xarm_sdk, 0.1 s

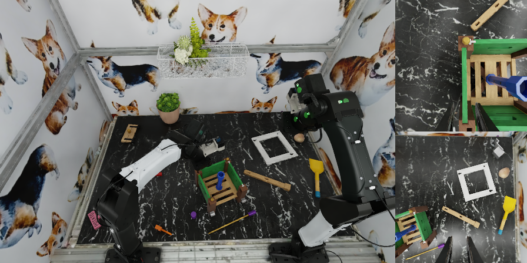R 331 -263 349, 48 0 -88, -1 -100 0, 18. L 316 17 163, 18 -47 -87, -94 -35 -1, 27. Camera -130 61 891, 64 -1 -76, -3 -100 -1
right.set_servo_cartesian([331.0, -262.7, 349.2, -179.8, -28.7, -0.6])
right.set_gripper_position(164)
left.set_servo_cartesian([316.3, 16.6, 163.3, -179.3, -30.0, -70.0])
left.set_gripper_position(240)

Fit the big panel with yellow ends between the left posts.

right.set_servo_cartesian([331.0, -262.7, 349.1, -179.7, -28.7, -0.6])
right.set_gripper_position(157)
left.set_servo_cartesian([318.1, 9.0, 146.2, -179.5, -30.1, -69.8])
left.set_gripper_position(232)
